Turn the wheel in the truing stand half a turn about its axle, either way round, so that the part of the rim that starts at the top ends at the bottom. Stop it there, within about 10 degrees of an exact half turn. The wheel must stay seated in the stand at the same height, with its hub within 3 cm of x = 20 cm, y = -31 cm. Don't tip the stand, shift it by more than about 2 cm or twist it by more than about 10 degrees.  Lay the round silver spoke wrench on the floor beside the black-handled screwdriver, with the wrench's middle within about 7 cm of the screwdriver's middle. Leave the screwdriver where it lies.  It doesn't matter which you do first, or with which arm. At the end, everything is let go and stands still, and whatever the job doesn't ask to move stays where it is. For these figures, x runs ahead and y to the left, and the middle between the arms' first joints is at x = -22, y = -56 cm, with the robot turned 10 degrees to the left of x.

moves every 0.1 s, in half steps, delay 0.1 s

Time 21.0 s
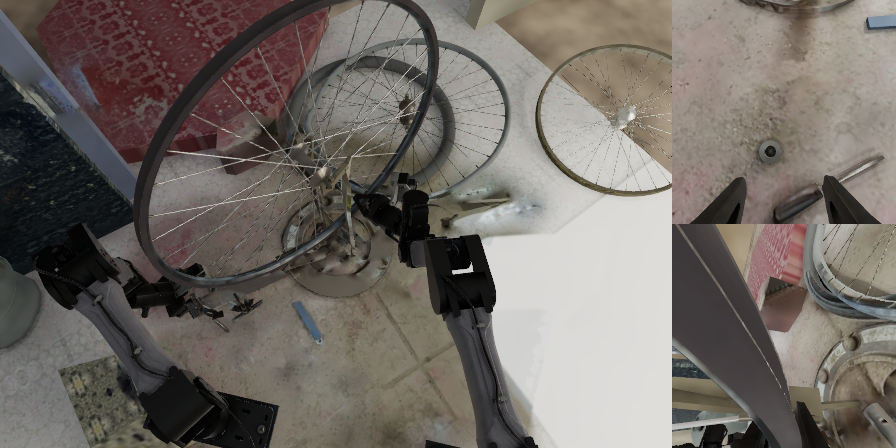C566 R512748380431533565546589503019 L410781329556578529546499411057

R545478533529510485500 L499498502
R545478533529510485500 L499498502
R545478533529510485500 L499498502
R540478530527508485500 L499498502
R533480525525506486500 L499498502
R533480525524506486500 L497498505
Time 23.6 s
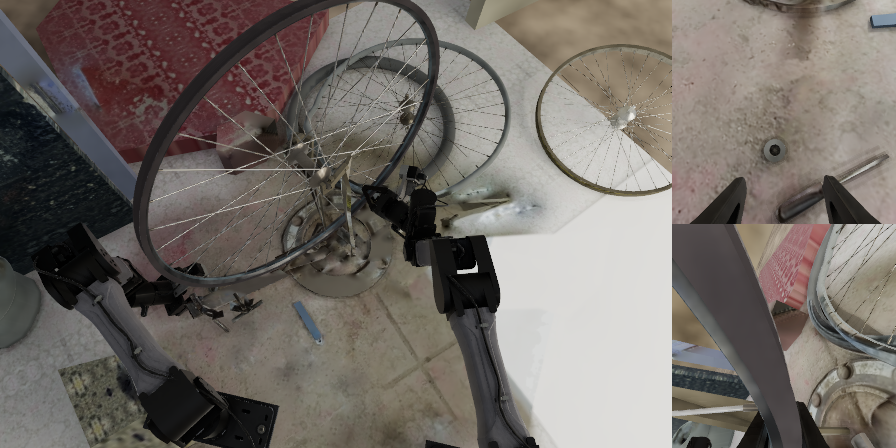C566 R518744385436527572551585513019 L409781331555578530546501411057

R499510494496498499514 L525566509496500493500
R499510496 L543582492491500488500
R501504498498500500496 L554582477489500486500
R502498500500500502492 L552572476489500486500
R502494501502502501540 L544558479491498490500
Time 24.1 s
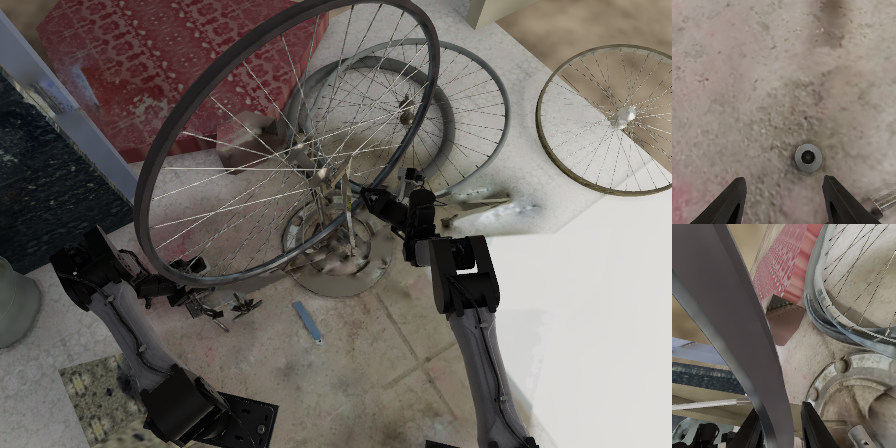C566 R517746383435529570551585512025 L408789338554578532546505411057

R505496505500504500540 L539552483492498492500
R505496503502504500528 L536544479492498492500
R505498503500504500508 L534542478494500493500
R510462508508502500505 L531536474494500493500
R515428511516498500500 L531532472492500494500
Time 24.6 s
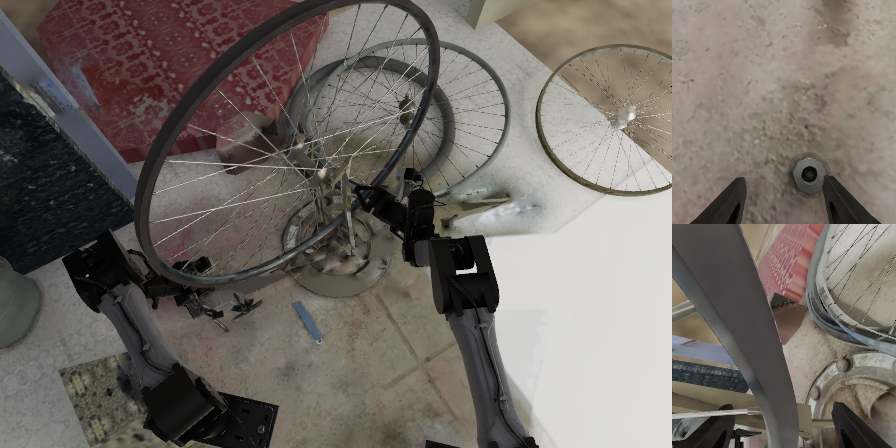C566 R517746383435529570551585512072 L410793339555577532546504411057

R528420496519498502500 L529530473492500494500
R542396496525498502500 L529530473494500493500
R552374496531498503500 L529530473492500494500
R558366493535496502500 L530530470492500494500
R543374500537496500500 L529526473492500494500
